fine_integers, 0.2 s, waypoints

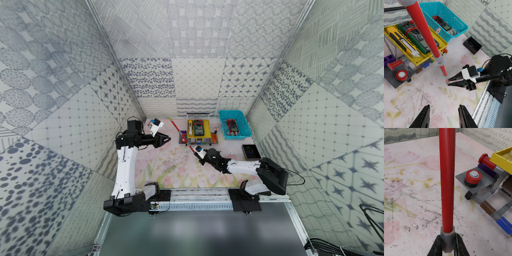R 253 22 125, 54 71 -44, 82 -57 9, 13. L 251 201 349, 39 -80 -46, -72 -58 38, 34. Camera -113 57 887, 63 -1 -77, -1 -100 0
25338,2213,12513,-20581,-11540,-13460,1333,25065,20067,34890,20732,-7154,9525,3411

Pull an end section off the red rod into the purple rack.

24916,1721,11351,-20260,-11461,-13698,0,25099,20072,34910,20731,-7165,9528,3400
